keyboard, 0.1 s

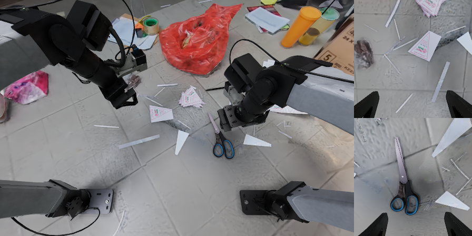R 185 446 186, 0 100 7, 97 -2 22, 76. L -160 377 265, 26 95 18, 57 1 -82, 92. Camera 552, -1 91 42, 100 1 0

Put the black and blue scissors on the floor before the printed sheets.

R> a3 f13 k1 q1 x6 L> d9 f9 w2 e3 j1
